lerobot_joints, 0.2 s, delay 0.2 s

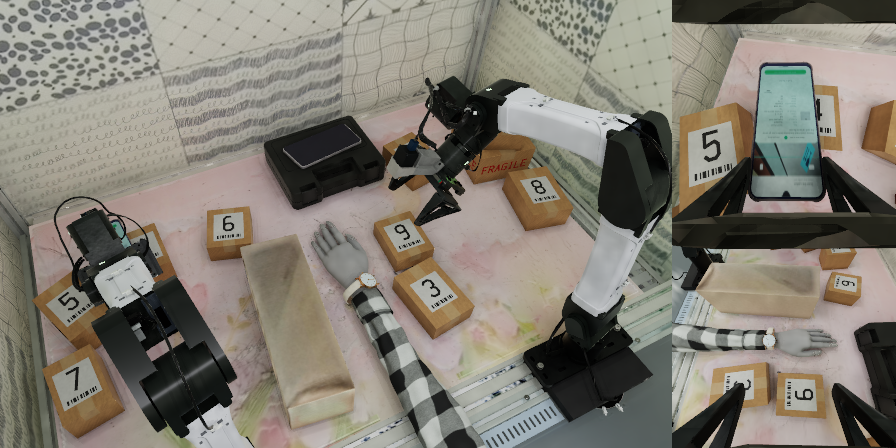R joints 13 98 82 -61 -44 -72, 320 -115 188, -1 71 -71, 100 -1 -1, 91. L joints 13 100 65 -13 3 2, 452 396 111, 65 9 -76, 15 -99 1, 74. Camera -186 270 909, 56 -27 -78, -43 -90 0
{"right_j1.pos": 12.9, "right_j2.pos": 97.7, "right_j3.pos": 81.7, "right_j4.pos": -61.1, "right_j5.pos": -43.5, "right_j6.pos": -72.1, "right_grip.pos": 99, "left_j1.pos": 12.6, "left_j2.pos": 99.6, "left_j3.pos": 64.6, "left_j4.pos": -13.0, "left_j5.pos": 2.7, "left_j6.pos": 2.4, "left_grip.pos": 81}

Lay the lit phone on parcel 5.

{"right_j1.pos": 12.9, "right_j2.pos": 97.7, "right_j3.pos": 81.7, "right_j4.pos": -61.1, "right_j5.pos": -43.5, "right_j6.pos": -72.1, "right_grip.pos": 100, "left_j1.pos": 26.1, "left_j2.pos": 95.1, "left_j3.pos": 64.5, "left_j4.pos": -16.5, "left_j5.pos": 6.9, "left_j6.pos": 7.8, "left_grip.pos": 37}
